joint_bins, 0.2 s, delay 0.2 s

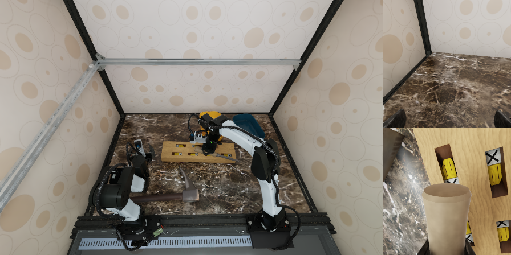R joints 36 122 110 -72 -9 -36, 336 -26 120, -3 19 -98, 95 -30 -8, 32. L joints -3 91 12 70 -19 1, 362 341 130, 95 28 -14, 28 -96 -6, 93. Camera -127 72 886, 64 -2 -77, -2 -100 1

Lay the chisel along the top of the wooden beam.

127 142 150 119 128 124 0 128 128 128 128 128 128 255
